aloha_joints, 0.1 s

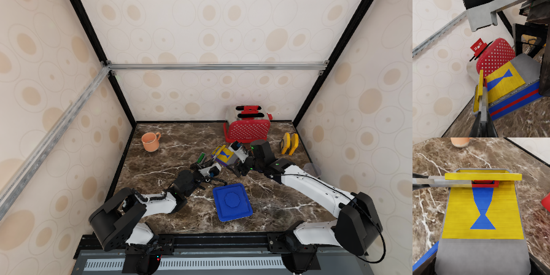R joints 32 77 53 -17 -16 -14, 309 -66 182, 48 61 -63, 79 -62 0, 76. L joints -44 82 24 58 -6 40, 301 33 210, 78 -63 0, -48 -60 -64, 5. Camera -121 66 879, 64 -1 -77, -1 -100 0
[-0.766, 1.437, 0.418, 1.011, -0.099, 0.699, 0.05, 0.559, 1.352, 0.927, -0.296, -0.273, -0.240, 0.81]

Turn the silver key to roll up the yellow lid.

[-0.797, 1.452, 0.422, 1.028, -0.139, 1.444, 0.00, 0.560, 1.352, 0.927, -0.294, -0.273, -0.240, 0.70]
